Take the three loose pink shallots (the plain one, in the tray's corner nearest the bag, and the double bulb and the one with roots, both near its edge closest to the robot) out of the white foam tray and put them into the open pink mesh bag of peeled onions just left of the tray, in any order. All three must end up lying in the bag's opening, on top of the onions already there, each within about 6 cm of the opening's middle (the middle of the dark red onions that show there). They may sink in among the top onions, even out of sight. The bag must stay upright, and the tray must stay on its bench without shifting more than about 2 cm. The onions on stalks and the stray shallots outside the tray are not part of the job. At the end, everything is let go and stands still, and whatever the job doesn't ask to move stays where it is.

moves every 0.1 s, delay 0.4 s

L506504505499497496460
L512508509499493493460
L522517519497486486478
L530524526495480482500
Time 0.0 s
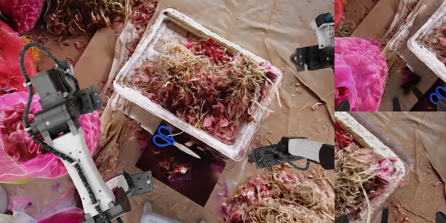C577 R612689340491589545598500521094 L440690306491588547597498524094

L536531533493473479500
L539535536492468477500
L539537537491463479500
L539538538490461480500
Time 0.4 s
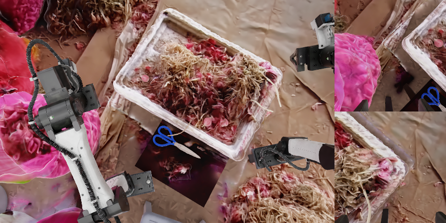C577 R612689340491589545598500521094 L444693309495590544595491530054

L540541540489459482500
L540543540488458484500
L539543539488458487500
L537540538489459490500
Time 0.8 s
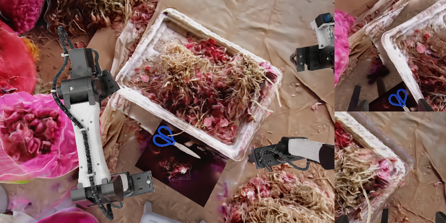C577 R612689340491589545598500521094 L458704320505594534580476554053

L531531535492464494500
L526525531494468496500
L518518523496475498500
L513514517496480499500
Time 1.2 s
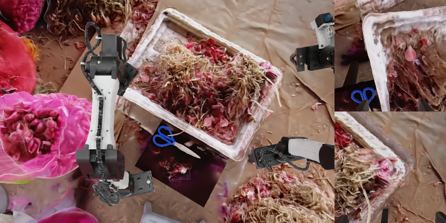C577 R612689340491589545598500521094 L471721331511597520552478583053

L506507510498487500500
L502502506499492501500
L500499502500496502500
L500498502500498502500
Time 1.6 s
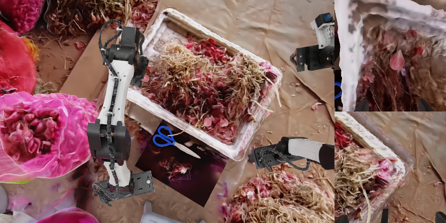C577 R612689340491589545598500521094 L480731340511598515526483595053

L500498501
hold
hold
hold
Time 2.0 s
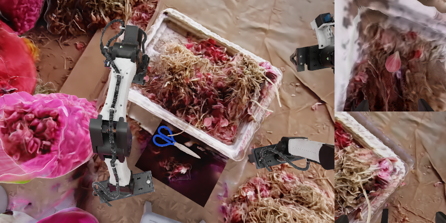C577 R612689340491589545598500521094 L481732341511598514518484597053

hold
L500502499
L500502499
hold
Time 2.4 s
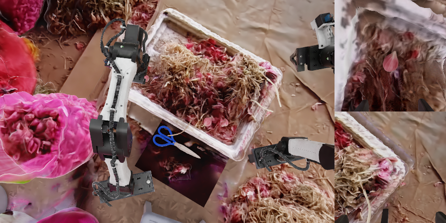C577 R612689340491589545598500521094 L481731342510598516517483597053

hold
hold
hold
L502509501495500500500
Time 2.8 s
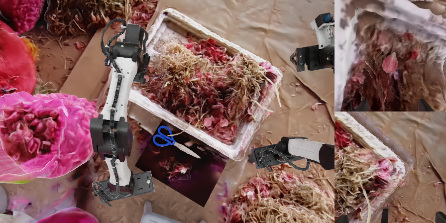C577 R612689340491589545598500521094 L481732342509598516517483597053

L503518503491500501500
L505531503487501502500
L505539499485501502500
L503538495487500502500
L501533494490500502500
L500525494493500501500
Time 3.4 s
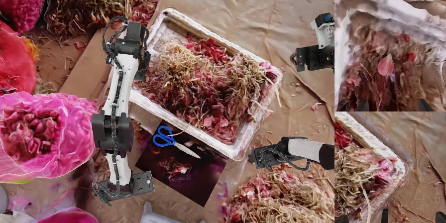C577 R612689340491589545598500521094 L482735345509599513517486597053

L500523495495500501500
L500521495496500501500
L501520496
L500516495
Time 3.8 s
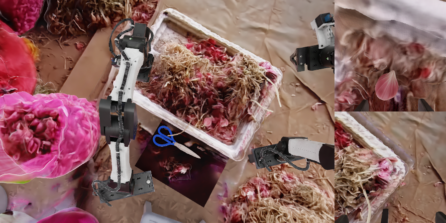C577 R612689340491589545598500521094 L483747346507600501518497598053

L499513496
L499510496498499500495
L499509496498499500495
L499509495498499500491
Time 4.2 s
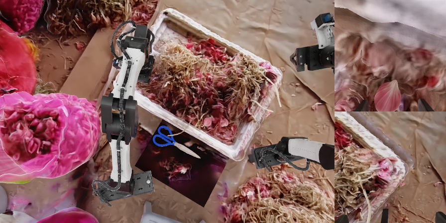C577 R612689340491589545598500521094 L483750346507600499519500598053

L498509495498499500491
L499508496498500500491
L499504499499500500491
L499502500500500500491
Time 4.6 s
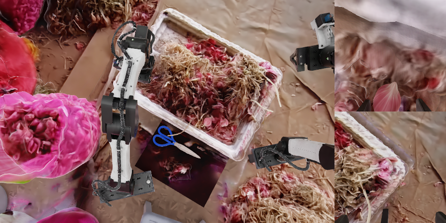C577 R612689340491589545598500521094 L484751346507600499519500598047

L499501500500500500491
L499500499500500500491
L499499500500500500491
L499499500500500500491
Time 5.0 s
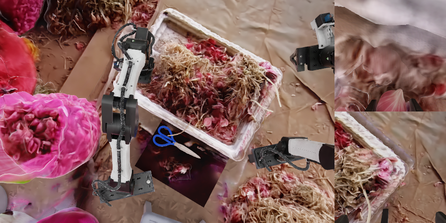C577 R612689340491589545598500521094 L483753345507600497518501598034

L499499500500500500495
L500499500500500500495
L500499500500500500495
L500499500500500500506
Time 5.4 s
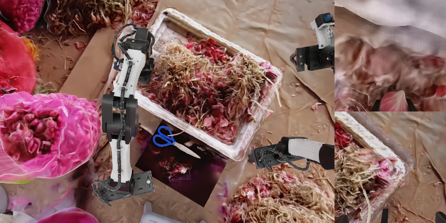C577 R612689340491589545598500521094 L483753344507600497518502598026

hold
hold
L499488499503500499500
L498476498505500499500
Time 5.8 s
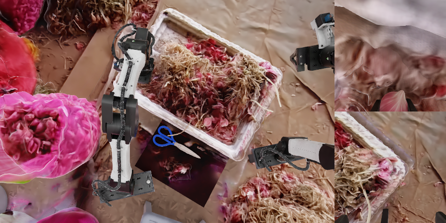C577 R612689340491589545598500521094 L483753344507600497518502598026

L494453495510499498500
L491430492514498498500
L479413486517496498500
L466409479517494498500
L451421466513491500500
L445434459510490501500
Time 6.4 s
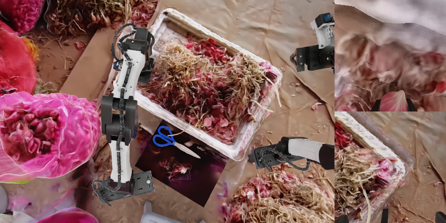C577 R612689340491589545598500521094 L483750344507600500518499598026

L442446454508490503500
L441450454508490504500
L439453453508490506500
L437454453508490507500
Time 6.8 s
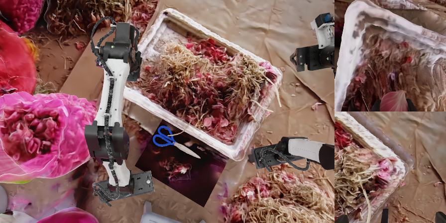C577 R612689340491589545598500521094 L473724341508597521509478597026

L437458451508490509500
L437461451507490510500
L437464451506490511500
L437466451504490512500
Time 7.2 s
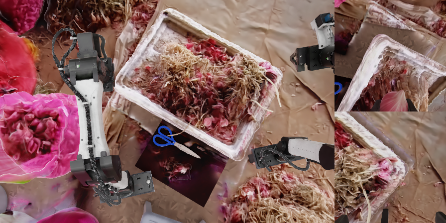C577 R612689340491589545598500521094 L452708329501595531494469595026

L436467452503490514500
L435465454503490515500
L435468453502490515500
L434472453500490515500
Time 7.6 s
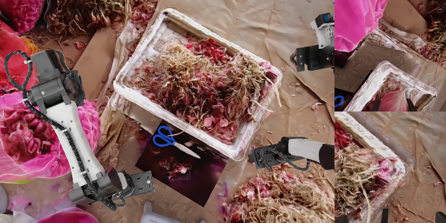C577 R612689340491589545598500521094 L429699314488593535480463591026

L436489455496491510500
L437505459492491506500
L450527470490494499500
L463539478490497495500
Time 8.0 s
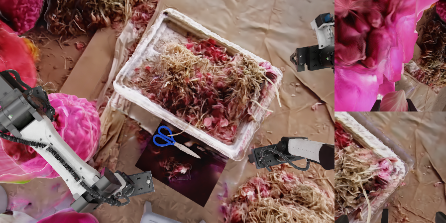C577 R612689340491589545598500521094 L406693299473591532468460586026

L477541488492500494500
L484543493493501494500
L487537497495502495500
L488531499496502497500
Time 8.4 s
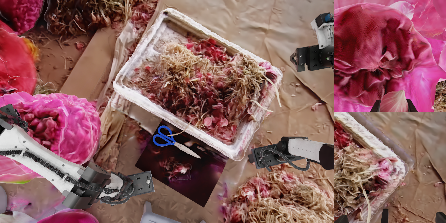C577 R612689340491589545598500521094 L388698286470593520456468584026

L489522499498502499500
L491517499498502500500
L492508499
L492503500
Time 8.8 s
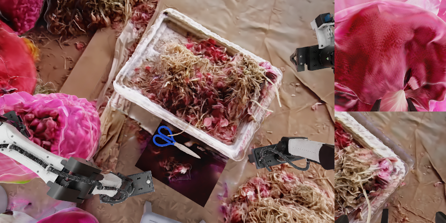C577 R612689340491589545598500521094 L386714283482598511452481586026

L492500500500501503500
L493499499500501503500
L494499499500501503500
L494499499501501503500
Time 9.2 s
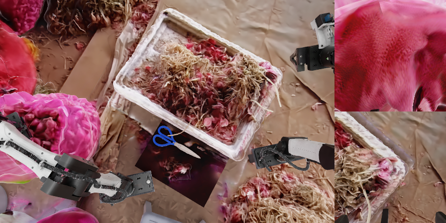C577 R612689340491589545598500521094 L385719283486599509452485586026

L495499499
L496498499
L498497500
L499497500
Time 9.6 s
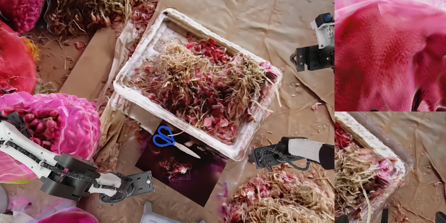C577 R612689340491589545598500521094 L384720283485598509452485586026

L500498500
L500498500
L500498500
L501498499
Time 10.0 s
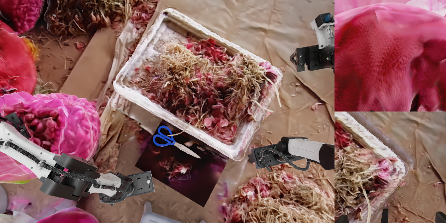C577 R612689340491589545598500521094 L383720283484598509453484587026

L501498500
L501498500
L501498500
L501498500
L501498500
L501498500
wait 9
L500500500500500500516
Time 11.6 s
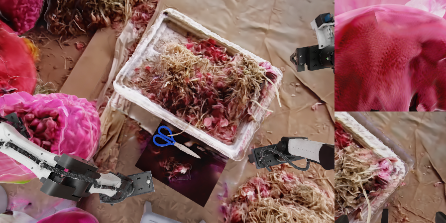C577 R612689340491589545598500521094 L383719282483598510453483587026

L500500500500500500516
L500500500500500500510
hold
hold
hold
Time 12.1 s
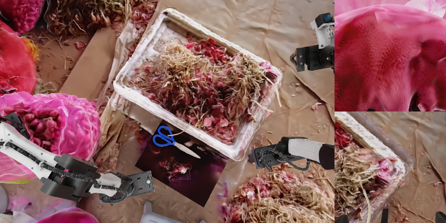C577 R612689340491589545598500521094 L383719282483598510453483587036

L501488500501500503500
L501477500503500505500
L503454501505502511500
L505435503508504516500
L521425505508510518500
L537426505506516519500
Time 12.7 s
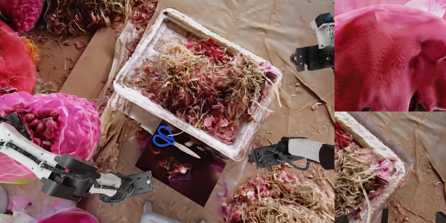C577 R612689340491589545598500521094 L383718282482598510453483587041

L559448511502526514516
L572468516498533511516
L578490518494537507509
L580507519491538504500
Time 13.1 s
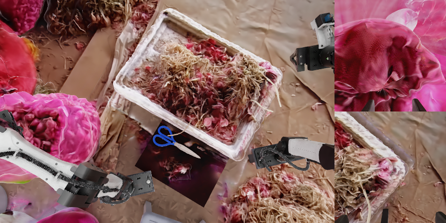C577 R612689340491589545598500521094 L385699283465592520461466585041

L579516518490538502500
L577519516490538501500
L577521511490537500500
L577523508490537499500
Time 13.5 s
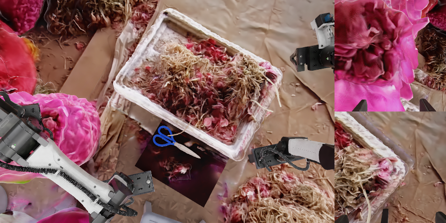C577 R612689340491589545598500521094 L409685289461585535496460592057

L577526505489536499500
L576527502488535498500
L575529500488534499500
L574530498487532499500
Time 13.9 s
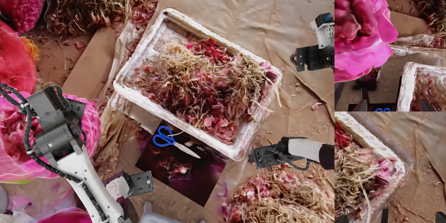C577 R612689340491589545598500521094 L436689295477587543535466587057

L574531498488530501500
L574532499488529502500
L574536503488528504500
L574536507490528505500
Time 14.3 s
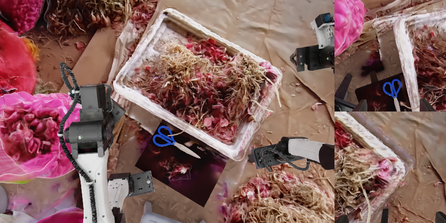C577 R612689340491589545598500521094 L464697296497591540569473567057

L575536510493528506500
L576536511495529506500
L578536511497530507500
L579535513498532507500
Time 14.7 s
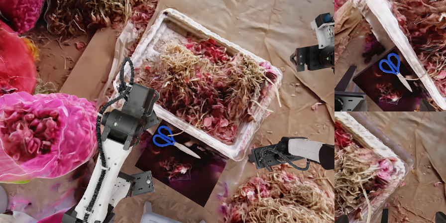C577 R612689340491589545598500521094 L489706294508596527590482539057

L579531515500533506500
L577529515501533505500
L567527512501529505500
L559525510501527505500
